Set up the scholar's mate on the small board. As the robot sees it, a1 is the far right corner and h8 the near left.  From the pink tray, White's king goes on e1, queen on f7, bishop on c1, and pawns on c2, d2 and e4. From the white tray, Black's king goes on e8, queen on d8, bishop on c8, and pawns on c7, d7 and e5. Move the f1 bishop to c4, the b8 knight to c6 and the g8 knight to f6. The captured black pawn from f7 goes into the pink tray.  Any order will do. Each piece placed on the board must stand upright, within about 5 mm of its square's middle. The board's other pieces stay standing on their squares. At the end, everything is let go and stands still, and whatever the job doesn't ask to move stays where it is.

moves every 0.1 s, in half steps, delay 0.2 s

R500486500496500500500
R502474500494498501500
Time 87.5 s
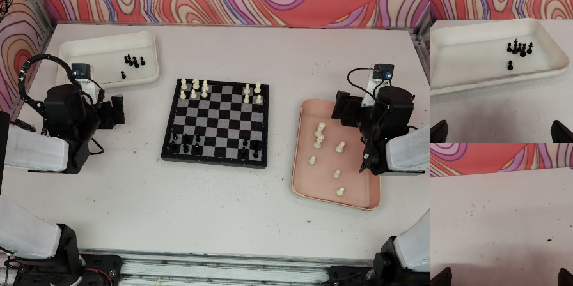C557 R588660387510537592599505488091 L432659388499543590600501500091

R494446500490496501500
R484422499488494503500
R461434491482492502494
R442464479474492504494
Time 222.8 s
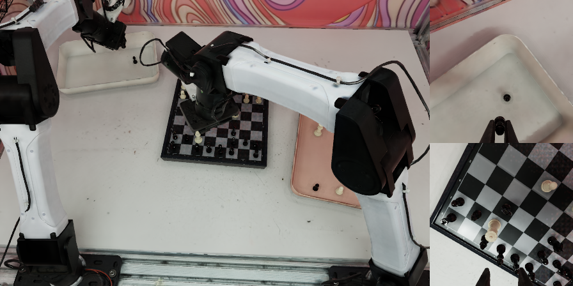C557 R498654361490598519590501544024 L440655432521584550590503456007

R583454517525514516500 L587462419506548500494
R576446524529512518500 L587458425508548501494
R574452524529512516500 L582460427510548499494
R574458522529510514500 L580460430512546499494
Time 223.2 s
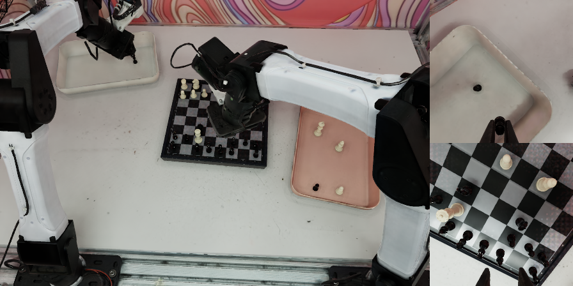C557 R512655360491597524593500537024 L449655421528586543581503441007

R577462520527510512500 L582464429512546499494
R579462519527510510500 L582464431512548497494
R579460521529508510500 L582462433512548497494
R579462519529508510500 L580464430512546497494
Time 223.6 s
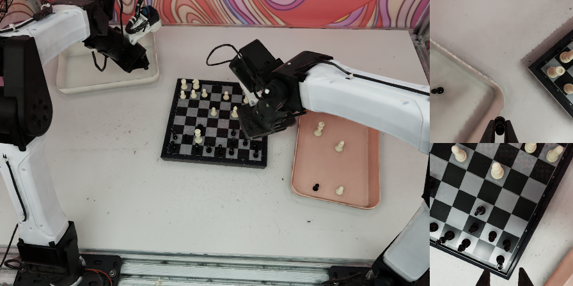C557 R526654359490594531595500530024 L459655410535586537568504427007

R579462519529508510500 L580466428512546497494
R579464521529508508500 L581468424510546497494
R579464519529508508500 L580468426510546495494
R579468519530506506500 L577470424510546495494
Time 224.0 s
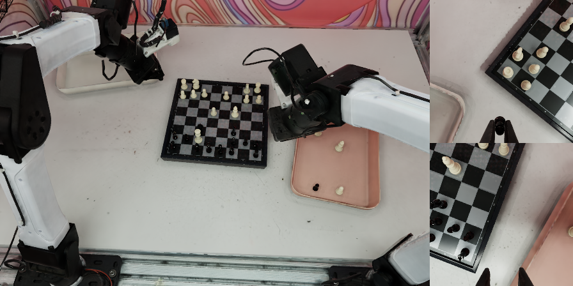C557 R541654359490591540597500523024 L470654400541586531552506415007

R579470517530506506500 L575472422508546497494
R575476516528506506500 L577472420508546497494
R573482516526504506500 L577472418508546497494
R569490518524504506500 L573476414506546497494
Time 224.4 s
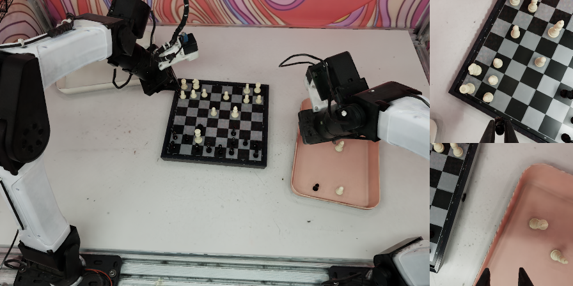C557 R556654358494588548599499515024 L480653390546585524534508406007

R567498518522502506500 L570478411504546496494
R557512517520502504500 L568480411504544496494
R549522520516502503500 L568482411502544498494
R528528522512498503500 L563496413500544498494
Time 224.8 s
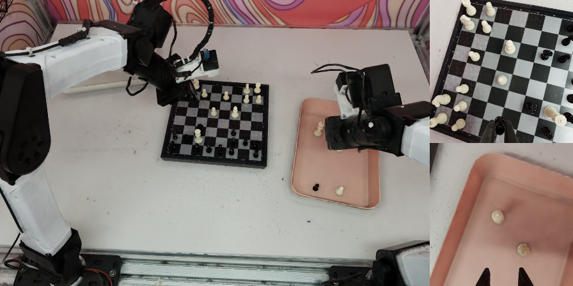C557 R570658357497586551600499507024 L491653380550585517514512402007

R516528527510498503500 L559508419498544500494
R502514526510496503500 L539508439496532500494
R498496524512496503500 L528524452492530501494
R498480526514496505500 L519538461488528505494
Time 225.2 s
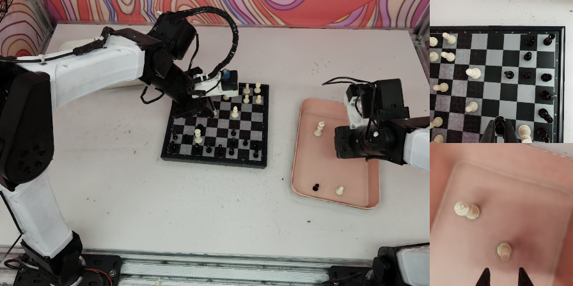C557 R575667356499587549600498504024 L500653370552585509496513401007

R498478524514496505500 L519546461485528507494
R498480520512496503500 L521534464488526505494
R497482516510496503500 L520516472490522499494
R497486512506496502500 L518508479492518497494
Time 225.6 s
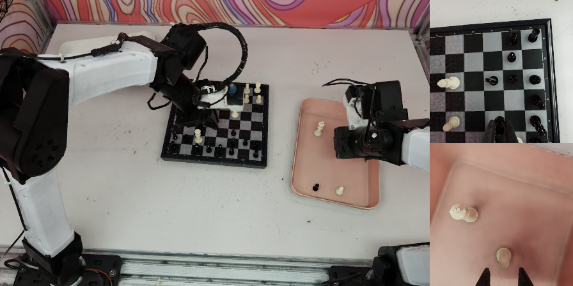C557 R576667357499586550600499505024 L502660367549587502487510401007

R499488508 L516508481490516497494
R500490506 L514510479490514499494
R498490504 L512508479490512499494
R500490504 L512508479490512499494
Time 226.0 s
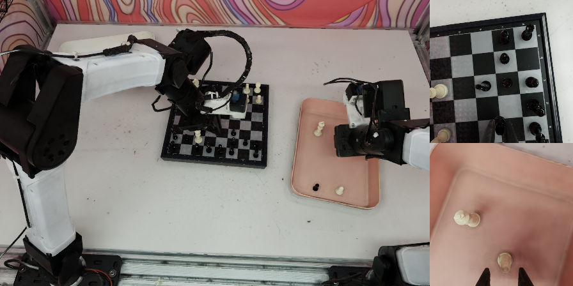C557 R575667359497585552600500507024 L503664366547588497480507402007

R500492504 L514506481490512499494
R500494504 L514502481490512499494
L512496479492510497494
L510492477492508497494
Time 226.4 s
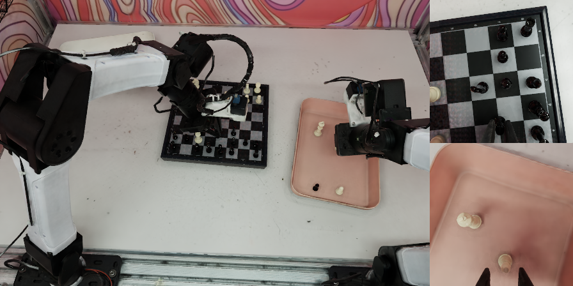C557 R575665359496584554600500507024 L503667366546589494478505402007

R500504498 L510490477492508497494
R500504496 L510490477492508495494
R500504496 L510490477492508495494
R500504496 L510492481494508498494
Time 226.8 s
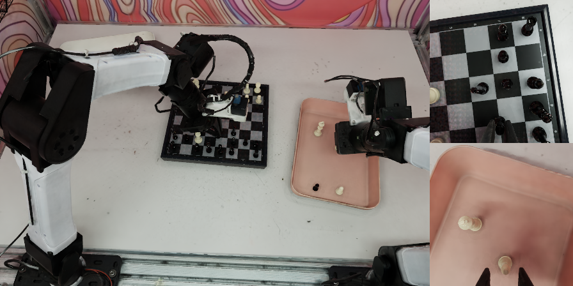C557 R575665360496584554600500507024 L503667366546589493478504403007

R500504496 L507492487496506498494
R500504496 L504494494
R500504496
R500504496
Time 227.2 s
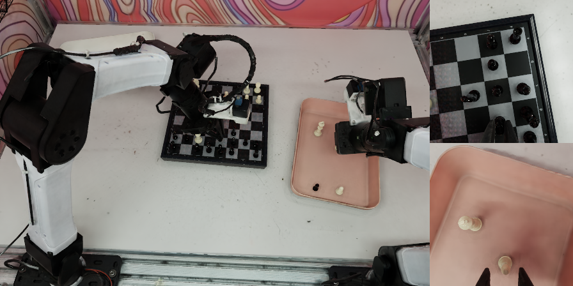C557 R575665360496584554600500507024 L505666363547588490474502403007

R500504496
R500504498
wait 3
R502510498 L502506500
R502518498496500500500 L504512498498498502494
R502518498 L504512498
R502524498494500500500 L504512500
R502522500494502500500 L504510500
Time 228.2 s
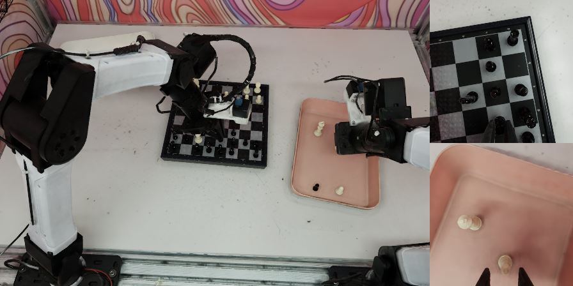C557 R575665360496585553600500507024 L505666363547588488474501404007

R502524500 L504508500
R502520502496500500500 L504508500
R502516504 L504508500
R502516504498500500500 L504508500
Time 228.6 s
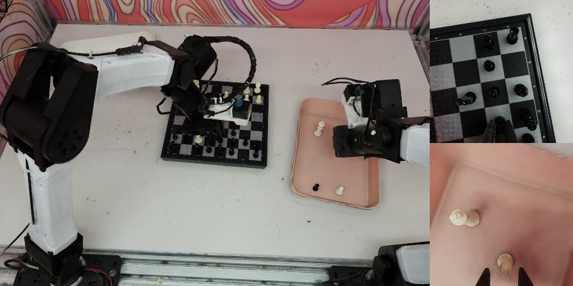C557 R575669359497587550600500507024 L505667363546588488474501404007

R502512504 L504508500
R502510504 L502508498
R501504506 L502506498
R502504504 L500504498
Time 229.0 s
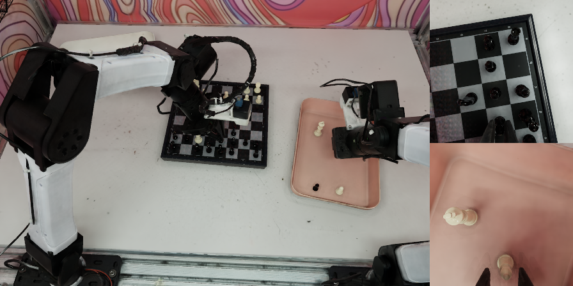C557 R575670359497588548600500507024 L505667363546588488474501404007

R502504504 L498506498
R502504504 L496506498
R502504504 L496506498
R502504502 L496504498
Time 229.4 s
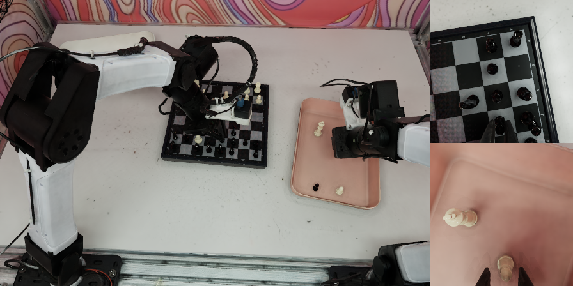C557 R575670359497587548600500507024 L506668363547588489474501403007

L496504498
L498502498
R498502496
R498502496
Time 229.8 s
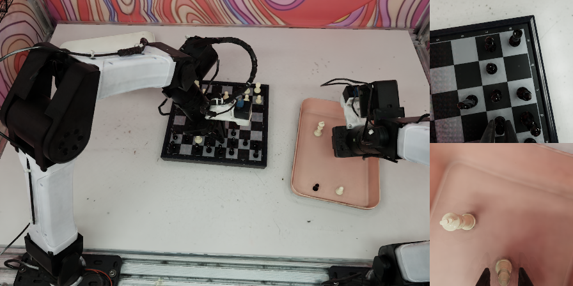C557 R576671360497587549600500506024 L506668363547588488474501403007

hold
hold
hold
hold
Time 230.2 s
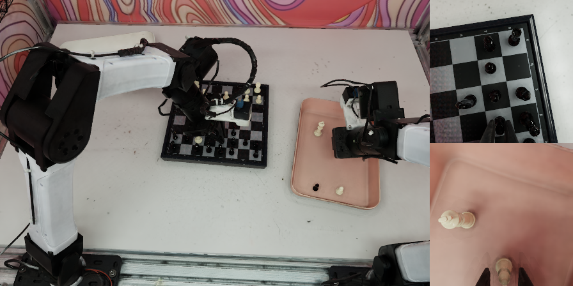C557 R576671359497587549600500506024 L506668363547588488474501403007

R500500500500500500482 L498500500500500502514
R500500500500500500482 L498502500500500502510
R500500500500500500492 L498500502500500502508
hold
R498490500502500500500 L500486500502500498500
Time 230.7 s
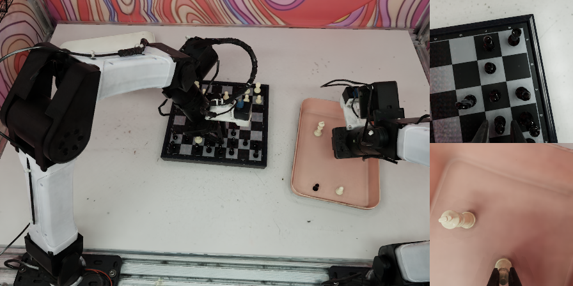C557 R576671359497587549600500506009 L506668363546588488474501403017

R498480500506500500500 L500474502
R496462500510500501492 L502454502509500493500
R494448500516502501492 L502436504513500491500
R486436503514502501492 L495414516515494489500
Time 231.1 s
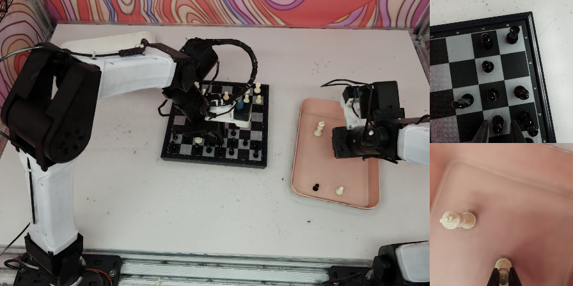C557 R576670360497587550600500506009 L505669362545588487474499403017

R477432508508504501492 L486402525515486487500
R464434519 L470418546513476489500
R457430535502508502492 L457436563509468491500
R453442540502510502492 L445454578507462493500
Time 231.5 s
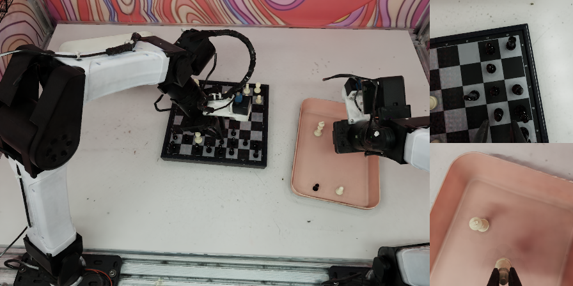C557 R572661361495583556600501508009 L505661363548587492477504403017

R449462540496512502492 L443464582506460495500
R447478540494512500492 L445464582509460493500
R444480546498514500492 L449464584511460493500
R444482548500514500492 L449464588511460491500
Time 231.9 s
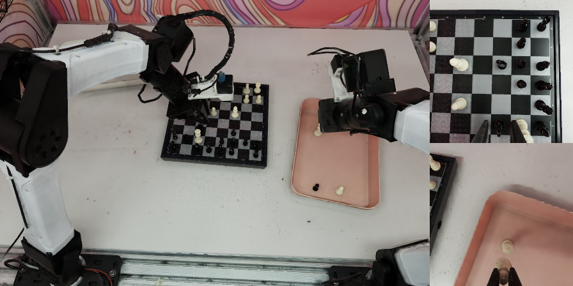C557 R563653368493582557600502509009 L496659372549587500495503400017

R444484550500514502492 L448464590513460491500
R443486553502514502492 L448466592513460493500
R441486553502514502492 L448470592513460493500
R439488553502514500492 L448476592511460493500
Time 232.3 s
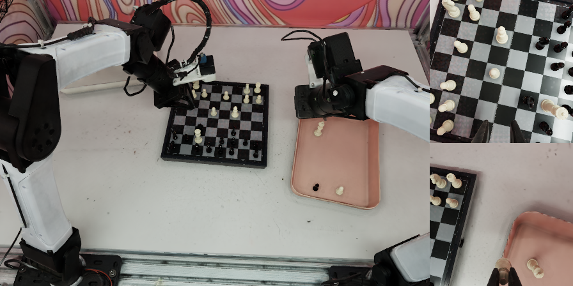C557 R552652375493583556600503507009 L487657382549586510515503401017

R439488553502512500492 L446482592508460495500
R441490553502512500492 L444484594508460495500
R442490551500512500492 L442482594510458495500
R440492551500512500492 L442480594510458495500
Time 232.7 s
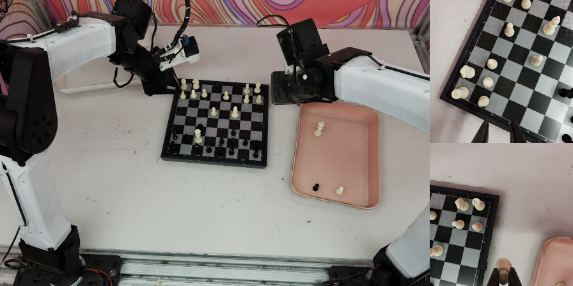C557 R541651384493582556600505505009 L478656392547586520534503406017

R440492549500512500492 L440478593510458495500
R440494547500512498492 L440478595512458497500
R442496545500512498492 L438478593512458497500
R442504543498512496492 L436478593512458497500
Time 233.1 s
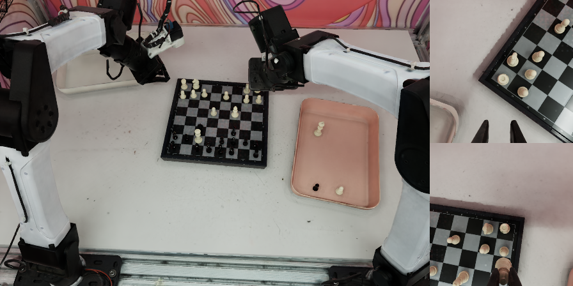C557 R530651393493582557600507503009 L470657403543586528552502415017

R446512542496512496492 L436478595512458497500
R463538531493512493492 L434482595512458497500
R478562518489510491492 L434484593510458497500
R496574506485510487492 L432490591510458497500
